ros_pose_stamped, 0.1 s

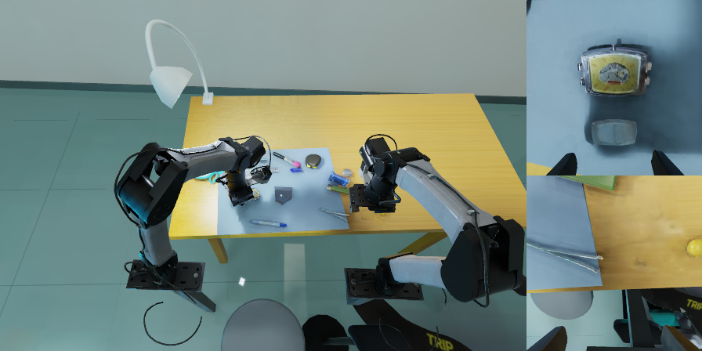R 189 -254 104, -1 1 -100, 1 -100 -1, 69. L 247 123 33, -1 2 -100, -87 -49 0, 58. Camera -160 31 873, 50 1 -86, 4 -100 1
right_pose: {position: {x: 0.1891, y: -0.2544, z: 0.1038}, orientation: {x: -1.000, y: -0.004, z: 0.004, w: 0.003}}
right_gripper: {position: 0.0692}
left_pose: {position: {x: 0.2475, y: 0.1231, z: 0.0331}, orientation: {x: -0.863, y: 0.504, z: 0.010, w: 0.004}}
left_gripper: {position: 0.0582}

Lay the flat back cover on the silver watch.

right_pose: {position: {x: 0.1890, y: -0.2544, z: 0.1039}, orientation: {x: -1.000, y: -0.004, z: 0.004, w: 0.003}}
right_gripper: {position: 0.0699}
left_pose: {position: {x: 0.2465, y: 0.1229, z: 0.0317}, orientation: {x: -0.864, y: 0.503, z: 0.011, w: 0.002}}
left_gripper: {position: 0.0580}
